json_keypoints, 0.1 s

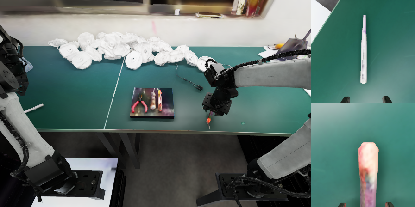R 291 -240 23, 17 -7 -98, -46 -89 -1, 37. L 327 593 119, -20 28 -94, 81 59 0, 32. Camera -88 3 547, 63 2 -78, 2 -100 -1
{"right": {"points": [270.8, -231.4, 141.0, 304.4, -215.2, 23.5, 278.2, -265.4, 22.7]}, "left": {"points": [350.1, 560.0, 231.6, 347.6, 608.3, 118.8, 305.5, 577.9, 118.7]}}

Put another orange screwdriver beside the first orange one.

{"right": {"points": [271.9, -232.2, 135.0, 303.3, -216.2, 16.8, 276.5, -267.3, 16.8]}, "left": {"points": [350.2, 560.0, 231.7, 347.2, 608.0, 118.8, 305.7, 578.1, 118.8]}}
